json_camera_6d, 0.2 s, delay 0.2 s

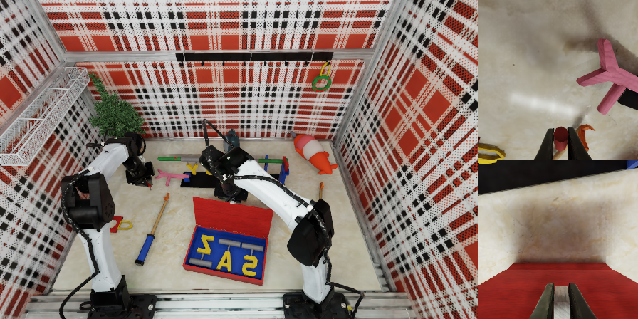R -18 126 794, 3 45 89, 98 15 -11, 14. L -376 98 972, 9 59 81, 92 -35 15, 13. Camera 882, 0 -65 -76
{"right": {"position": [-0.018, 0.126, 0.794], "rotation": [0.181, -0.881, 0.437, 0.983, 0.147, -0.110], "gripper": 0.014}, "left": {"position": [-0.376, 0.098, 0.972], "rotation": [-0.370, -0.731, 0.574, 0.925, -0.350, 0.150], "gripper": 0.013}}

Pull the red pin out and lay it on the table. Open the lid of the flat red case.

{"right": {"position": [-0.019, 0.128, 0.796], "rotation": [0.178, -0.883, 0.434, 0.984, 0.146, -0.105], "gripper": 0.010}, "left": {"position": [-0.392, 0.147, 0.982], "rotation": [-0.465, -0.549, 0.695, 0.880, -0.370, 0.297], "gripper": 0.008}}
